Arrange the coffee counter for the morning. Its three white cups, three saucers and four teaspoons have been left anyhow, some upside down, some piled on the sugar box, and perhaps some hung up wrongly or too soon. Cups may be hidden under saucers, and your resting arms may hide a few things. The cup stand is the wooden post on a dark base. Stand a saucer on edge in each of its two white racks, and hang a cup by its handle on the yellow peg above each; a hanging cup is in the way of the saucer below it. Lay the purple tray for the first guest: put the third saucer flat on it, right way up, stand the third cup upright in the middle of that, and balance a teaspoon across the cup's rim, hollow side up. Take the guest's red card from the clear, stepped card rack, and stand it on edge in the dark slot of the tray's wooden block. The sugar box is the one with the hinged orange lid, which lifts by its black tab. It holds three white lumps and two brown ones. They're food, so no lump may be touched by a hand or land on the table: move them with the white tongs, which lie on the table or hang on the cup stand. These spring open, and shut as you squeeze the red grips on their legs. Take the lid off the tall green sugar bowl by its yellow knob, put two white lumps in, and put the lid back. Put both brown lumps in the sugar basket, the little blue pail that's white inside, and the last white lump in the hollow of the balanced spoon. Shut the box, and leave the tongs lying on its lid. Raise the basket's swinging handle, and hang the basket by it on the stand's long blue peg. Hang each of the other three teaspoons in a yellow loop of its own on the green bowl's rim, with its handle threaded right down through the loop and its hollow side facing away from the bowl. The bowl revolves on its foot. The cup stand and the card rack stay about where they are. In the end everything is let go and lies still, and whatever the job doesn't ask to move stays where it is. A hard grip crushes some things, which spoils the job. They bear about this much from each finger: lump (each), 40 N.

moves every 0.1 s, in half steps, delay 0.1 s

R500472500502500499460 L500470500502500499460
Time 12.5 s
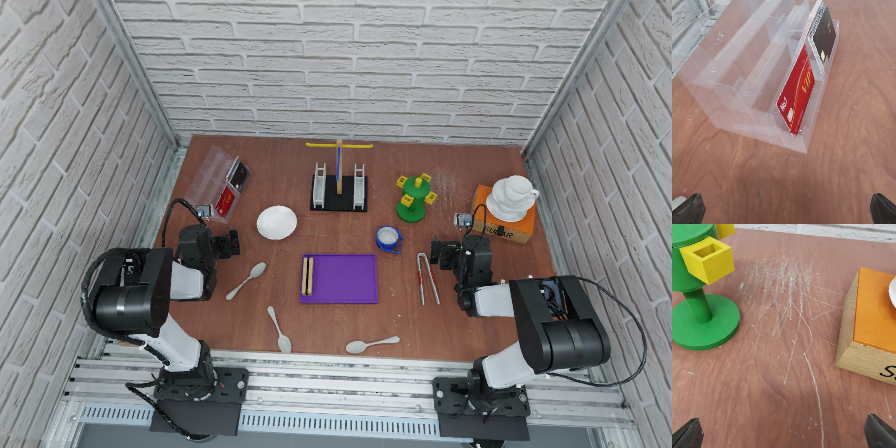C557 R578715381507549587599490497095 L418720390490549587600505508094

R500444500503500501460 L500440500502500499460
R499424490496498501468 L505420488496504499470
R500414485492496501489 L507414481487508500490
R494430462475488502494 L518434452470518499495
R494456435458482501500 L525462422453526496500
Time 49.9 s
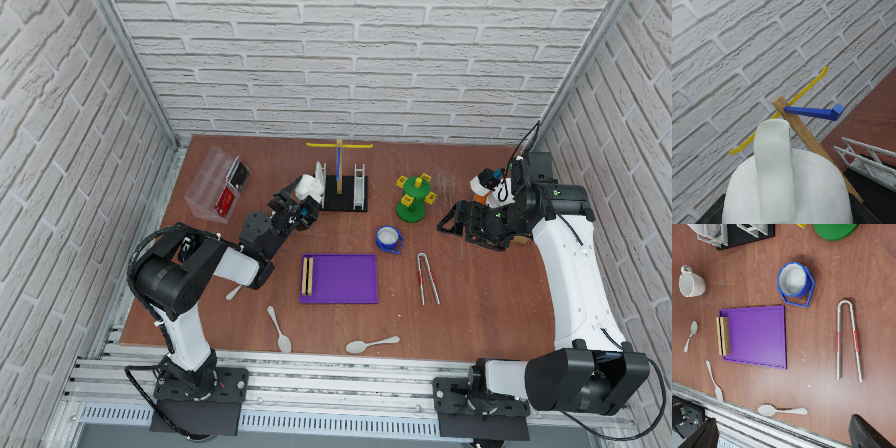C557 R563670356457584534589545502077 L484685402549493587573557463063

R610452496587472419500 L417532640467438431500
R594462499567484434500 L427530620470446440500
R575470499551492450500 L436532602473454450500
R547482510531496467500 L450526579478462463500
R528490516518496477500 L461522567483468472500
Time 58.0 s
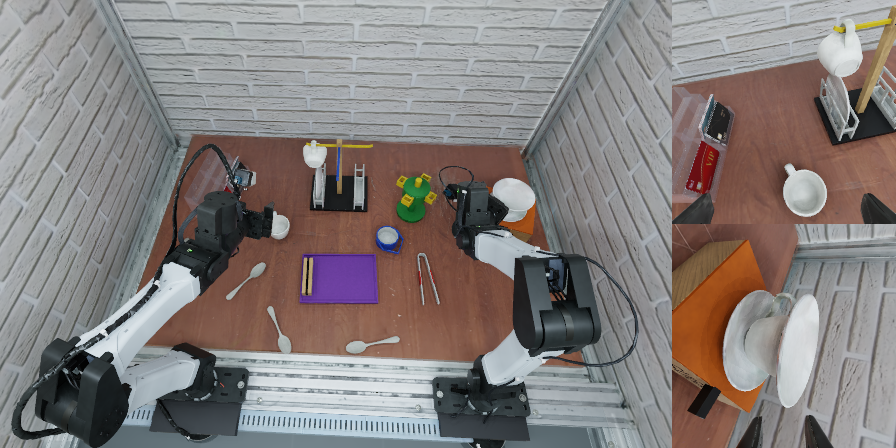C557 R601696393567544560533410529026 L452678382519547586596508475084

R498504501 L441490389453526503500
L444492386453528503500
L447490389454526500500
L451484392458526499500
L452480417468516498500
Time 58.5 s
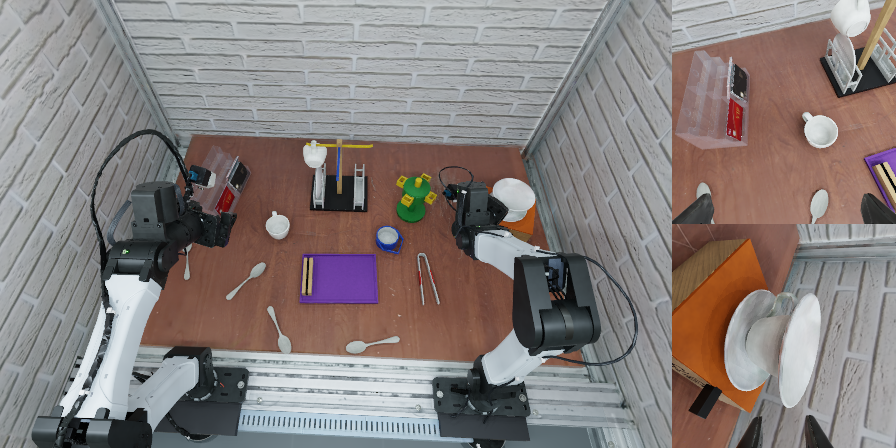C557 R601696393567544560532410529026 L435667367521563575595505469084

L455478439478508497500
L482494457484508495500
L503510470486510494500
L519518475487512492500
L519512479491508492500
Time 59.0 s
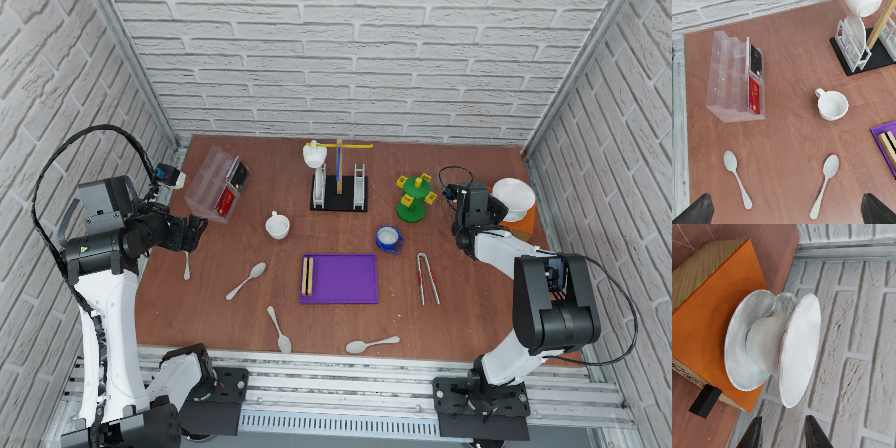C557 R601696393567544560532410529026 L425661360520569570595505468084

L516508484496506493500
L515504487496506493500
L510506491496504493500
L508506493496502495500
L503502495
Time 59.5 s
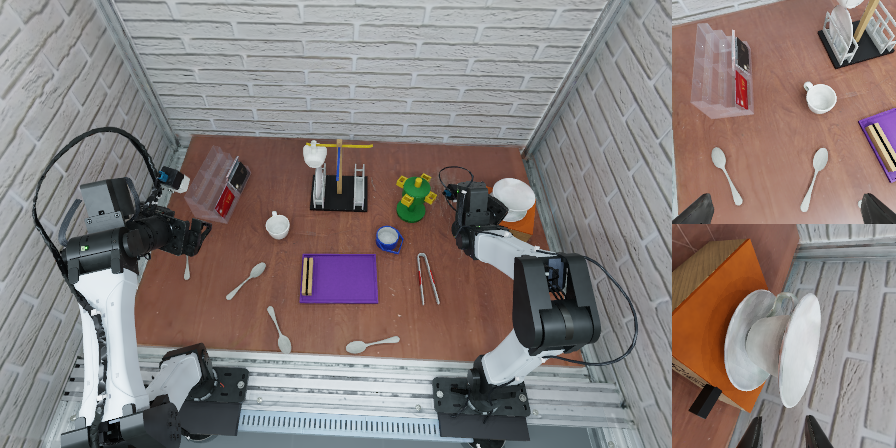C557 R601696393567544560532410529026 L427663358525570567593501465084

hold
hold
L498504501
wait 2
L498504501
L498504501
L498504501
L498504501
R511510509501500502500 L498504501
R522516516
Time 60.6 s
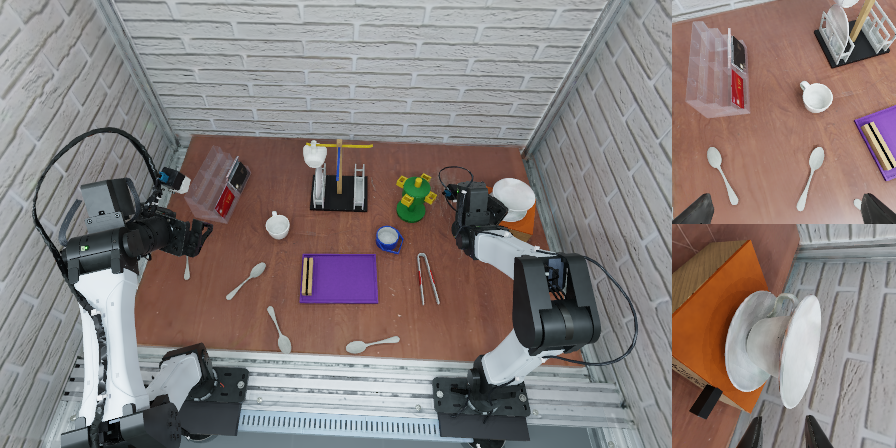C557 R601696393567544560533410529026 L428663358526570566593500464084

R522516516501500504500
R528506521
R527494525506500500500
R525490526508500499500
R523486526508500498500
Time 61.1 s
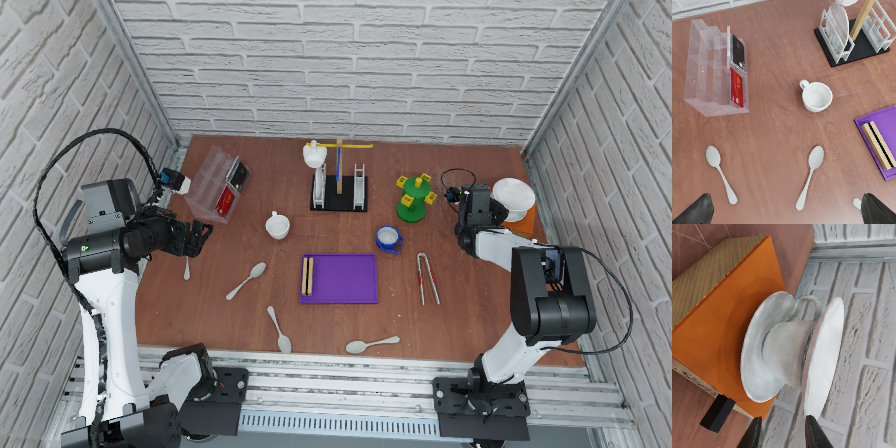C557 R603702394566548559535412532026 L428663358526571566593499464084

R521484527508500498500
R521482527508500498500
R523484526508500498500
R523486524508500498500
R522486522508500498500
